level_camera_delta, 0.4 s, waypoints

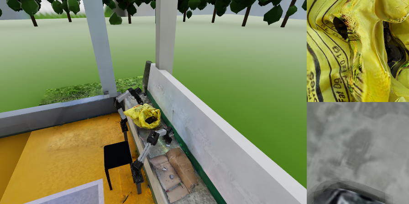R 186 1449 1258, 21 96 21, 66 2 -75, 66. L -157 1108 1627, 47 87 16, 31 1 -95, 95. Camera 1433, 0 56 83, 100 0 0

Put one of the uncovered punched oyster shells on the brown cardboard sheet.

R499449483499500502496
